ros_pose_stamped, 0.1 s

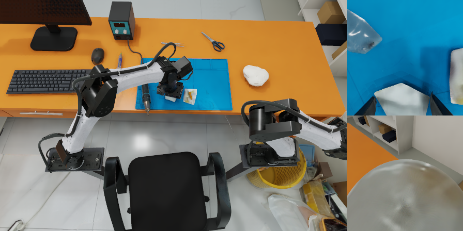R 76 -650 136, 60 -65 -47, -73 -68 0, 81. L 297 7 25, 19 -7 -98, -27 -96 2, 62. Camera -185 15 841, 42 -2 -91, -2 -100 1
right_pose: {position: {x: 0.0762, y: -0.6496, z: 0.1356}, orientation: {x: 0.784, y: -0.344, z: 0.474, w: 0.205}}
right_gripper: {position: 0.0811}
left_pose: {position: {x: 0.2974, y: 0.0072, z: 0.0255}, orientation: {x: 0.986, y: -0.135, z: 0.100, w: 0.021}}
left_gripper: {position: 0.0625}

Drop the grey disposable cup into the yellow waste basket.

right_pose: {position: {x: 0.0762, y: -0.6496, z: 0.1356}, orientation: {x: 0.784, y: -0.345, z: 0.473, w: 0.206}}
right_gripper: {position: 0.0806}
left_pose: {position: {x: 0.2957, y: 0.0098, z: 0.0213}, orientation: {x: 0.986, y: -0.132, z: 0.097, w: 0.013}}
left_gripper: {position: 0.0226}
